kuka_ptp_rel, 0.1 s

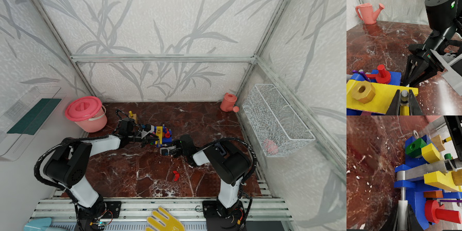R joints 32 109 35 42 -21 -67, 331 -23 31, 48 73 -48, 70 1 71, 12. L joints -19 104 51 12 58 34, 337 39 111, 11 -94 -34, -99 -13 3, 9. Camera -53 -57 797, 64 0 -77, 0 -100 0

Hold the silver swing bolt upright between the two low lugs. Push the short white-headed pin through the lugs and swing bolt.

R: PTP_REL {A1 0.38, A2 0.11, A3 0.29, A4 -0.13, A5 0.31, A6 0.19}
R: GRIP(9.0)
L: GRIP(0.0)
